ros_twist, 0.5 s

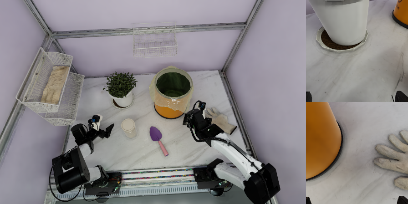R 285 -237 139, 68 -14 -72, -25 -97 -5, 95. L 317 301 82, 79 -49 -37, -52 -85 1, 95. Camera -90 11 983, 51 -1 -86, -5 -100 -2

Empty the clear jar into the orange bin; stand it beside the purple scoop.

right_twist: {linear: {x: -0.061, y: 0.086, z: 0.042}, angular: {x: 0.06, y: 0.24, z: -0.11}}
right_gripper: {position: 0.095}
left_twist: {linear: {x: -0.059, y: -0.041, z: -0.005}, angular: {x: -0.11, y: -0.08, z: -0.44}}
left_gripper: {position: 0.095}
